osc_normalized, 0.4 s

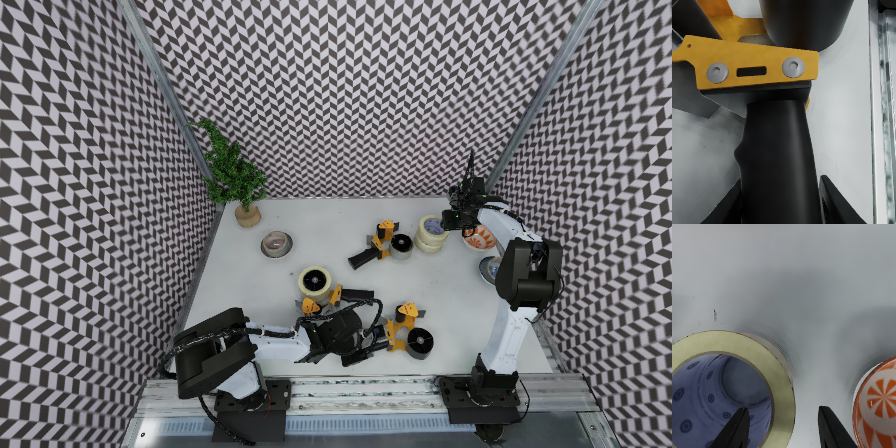R 504 -331 111, 46 2 -89, 4 -100 0, 47. L 114 -11 29, 10 -67 -73, -99 -14 0, 47. Camera -115 77 881, 63 0 -78, -1 -100 -1

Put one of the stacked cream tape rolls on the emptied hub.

[-0.003, 0.004, -0.039, 0.000, 0.000, 0.000, 0.04, 0.000, 0.000, 0.000, 0.000, 0.000, 0.000, 0.23]
